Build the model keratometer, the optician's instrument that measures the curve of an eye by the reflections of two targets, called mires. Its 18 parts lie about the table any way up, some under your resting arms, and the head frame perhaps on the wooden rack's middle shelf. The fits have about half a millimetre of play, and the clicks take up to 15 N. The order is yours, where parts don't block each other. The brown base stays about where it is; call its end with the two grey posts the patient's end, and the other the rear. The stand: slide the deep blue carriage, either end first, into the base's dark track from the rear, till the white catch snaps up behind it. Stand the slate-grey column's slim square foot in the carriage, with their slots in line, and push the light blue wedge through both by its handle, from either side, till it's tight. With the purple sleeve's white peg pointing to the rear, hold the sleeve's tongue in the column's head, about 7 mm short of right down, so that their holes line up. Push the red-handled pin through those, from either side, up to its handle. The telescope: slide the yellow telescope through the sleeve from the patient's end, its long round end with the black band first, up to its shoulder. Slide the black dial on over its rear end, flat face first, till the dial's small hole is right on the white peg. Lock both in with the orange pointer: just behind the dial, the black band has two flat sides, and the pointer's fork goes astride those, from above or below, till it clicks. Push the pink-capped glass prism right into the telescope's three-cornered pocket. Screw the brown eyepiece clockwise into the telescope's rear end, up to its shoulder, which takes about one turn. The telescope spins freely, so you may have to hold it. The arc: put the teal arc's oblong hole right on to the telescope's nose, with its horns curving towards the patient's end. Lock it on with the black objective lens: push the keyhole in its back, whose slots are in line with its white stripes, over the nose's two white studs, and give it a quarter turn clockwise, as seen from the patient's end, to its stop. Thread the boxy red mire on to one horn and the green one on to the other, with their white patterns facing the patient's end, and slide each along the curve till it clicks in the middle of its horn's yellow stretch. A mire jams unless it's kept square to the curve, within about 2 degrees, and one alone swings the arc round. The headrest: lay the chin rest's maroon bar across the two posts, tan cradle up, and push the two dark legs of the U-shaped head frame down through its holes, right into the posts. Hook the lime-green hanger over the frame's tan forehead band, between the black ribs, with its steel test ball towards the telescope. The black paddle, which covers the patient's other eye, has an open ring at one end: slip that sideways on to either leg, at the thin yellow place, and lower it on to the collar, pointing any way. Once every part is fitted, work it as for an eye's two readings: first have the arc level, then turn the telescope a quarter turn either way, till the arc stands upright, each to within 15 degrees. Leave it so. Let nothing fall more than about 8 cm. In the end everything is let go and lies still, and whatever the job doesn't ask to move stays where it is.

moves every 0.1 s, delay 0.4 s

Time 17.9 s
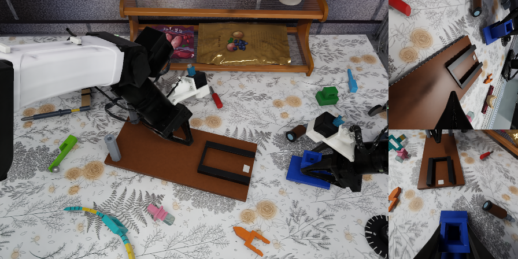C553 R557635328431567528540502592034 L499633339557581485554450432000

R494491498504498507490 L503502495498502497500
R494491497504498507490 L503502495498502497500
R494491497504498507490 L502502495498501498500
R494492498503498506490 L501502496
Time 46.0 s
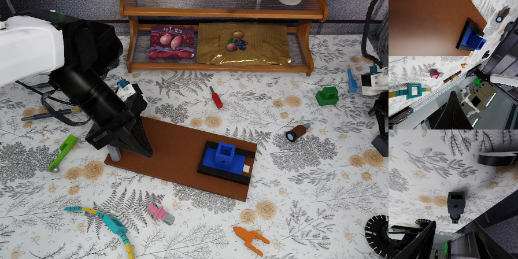C553 R608632343507596472594503535065 L481616322559575469580442514000

R505504505505499498500
R505502506505499499500
R504503504504499499500
R503502503504499499500
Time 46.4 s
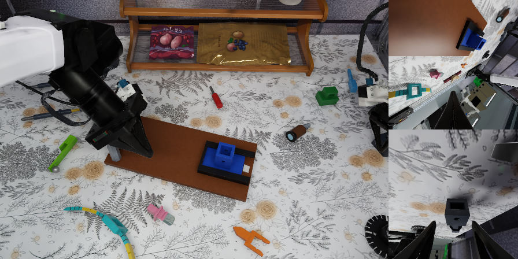C553 R608638341508596472594502534065 L481616322559575469580442514000

R502503502503499499500
R502501503503499499500
R503498505504499499500
R504497506504499499500
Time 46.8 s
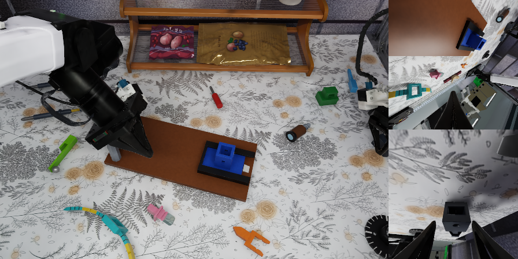C553 R609640341508596472594502534065 L481616322559575469580442514000

R503497505504498499500
R503496505504498499500
R503496505504498499500
R503495505503499499500
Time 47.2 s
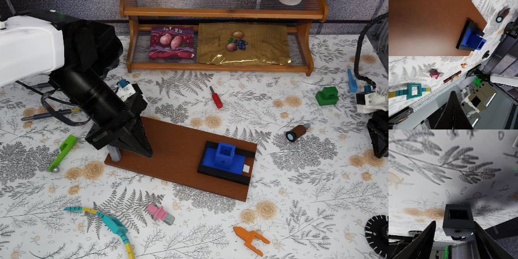C553 R608642340508595471594502534065 L481616322559575469580442514000

R502496504
R501498503
R501499502501499500460
R501499502501500500460
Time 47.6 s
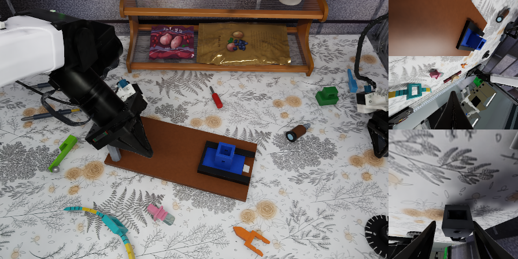C553 R609642340508596472594502534065 L481616322559575469580442514000

R500499502501500500460
R500499502501500500467
R500499502501500500468
R500499501501500500468
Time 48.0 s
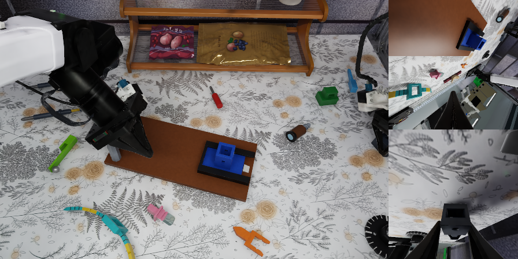C553 R609642340509596474594501535048 L481616322559575469580442514000

hold
hold
hold
hold
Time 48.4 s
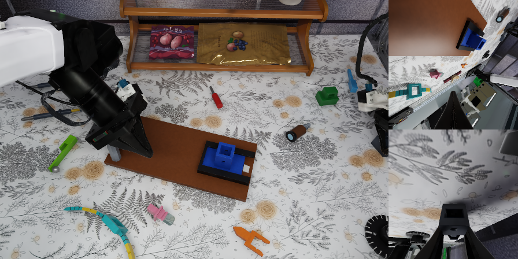C553 R609642341509596474594501535034 L481616322559575469580442514000

hold
hold
R499490499
R499480499
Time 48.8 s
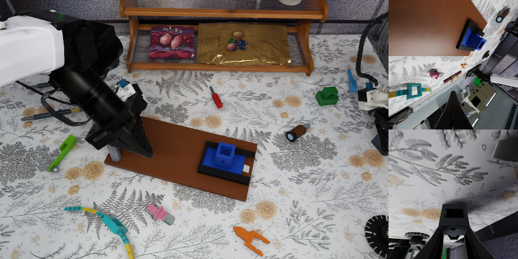C553 R609641341509596475594500535034 L481616322559575469580442514000

R497465500499500499490
R495455501500500497490
R483458505502500491490
R473466508503501485490
R473481506501501486490
R472487510505503484490
R475488512509505482490
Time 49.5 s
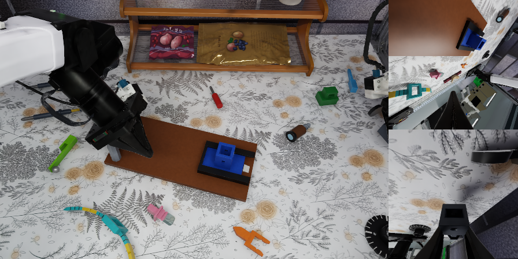C553 R610632343511597479594497535034 L481616322559575469580442514000

R486490509508506484490
R480489512512505484490
R476490515515506483490
R483494511512506486490
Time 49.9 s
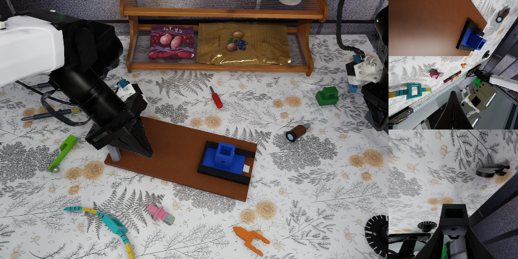C553 R599625347524596484591484538034 L481616322559575469580442514000

R478492514516505486490
R475491515519505486490
R483492512516505488490
R476489514519505488490
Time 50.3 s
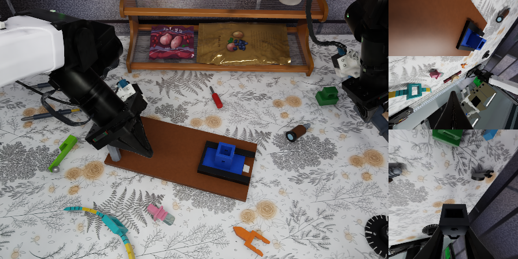C553 R592621349535593492589470535034 L481616322559575469580442514000

R473488515522506489490
R481492511519506490490
R476490511522505491490
R472487511525505492490
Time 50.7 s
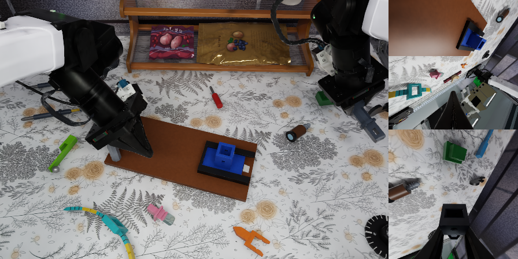C553 R582618352545589505585455529034 L481616322559575469580442514000

R480489510521505493490
R474486510523505495490
R471486510526505496490
R480489508522505496490
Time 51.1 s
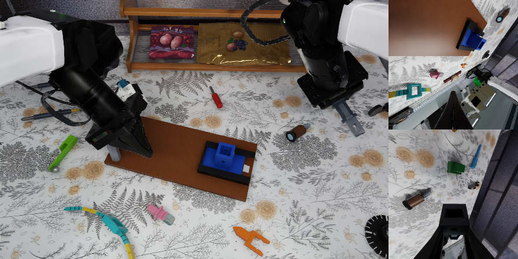C553 R573616354551584518581446521034 L481616322559575469580442514000

R474487506524504498490
R471484506527505499490
R466482503531505501490
R460481501533504502490
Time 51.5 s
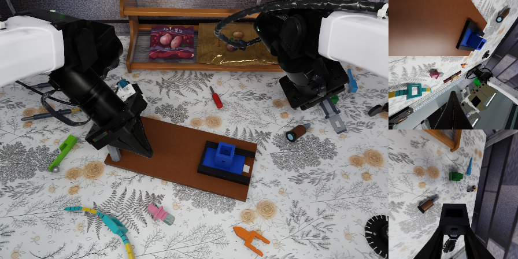C553 R563613354554578532580440511034 L481616322559575469580442514000

R461481499534504505490
R463480498534505507490
R465480496534505509490
R465479495534505511490
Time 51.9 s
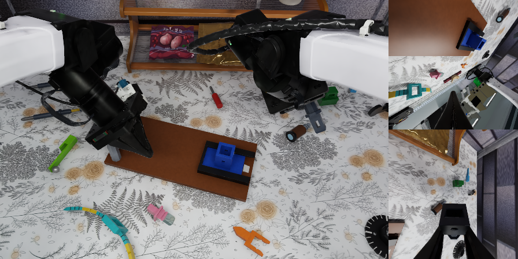C553 R553610353553570547580440499034 L481616322559575469580442514000

R467480492533504512490
R468480491532504513490
R471481490530504514490
R473481490529503515490
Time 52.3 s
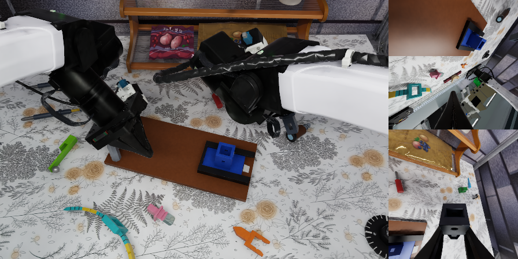C553 R540607349548560564584447487034 L481616322559575469580442514000

R477483489526503515490
R479484489525503515490
R481485490523503515490
R483487490522503514490
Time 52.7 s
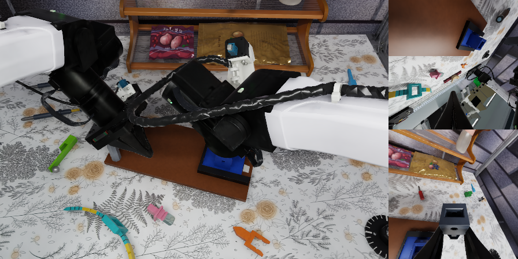C553 R529604344541549577589461478034 L481616322559575469580442514000

R485489490520503514490
R486489489519503514490
R487493489518503513490
R488496489517503513490
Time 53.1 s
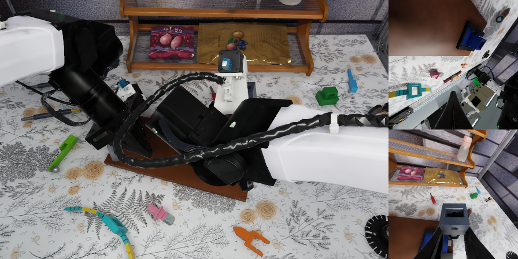C553 R523602339534541584593474475034 L481616322559575469580442514000

R493501493514503511490
R496504497512503508490
R498505500510504506490
R498502501509504505490
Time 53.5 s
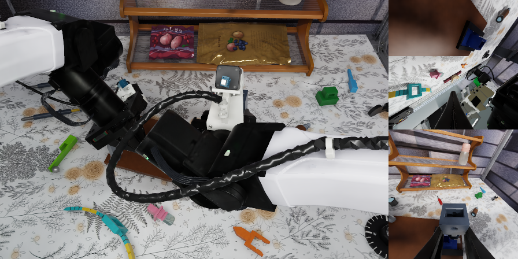C553 R518601335529534589596486474034 L481616322559575469580442514000

R497503502508503504490
R498506501507503502490
R499509501506503501490
R498510501506503501490
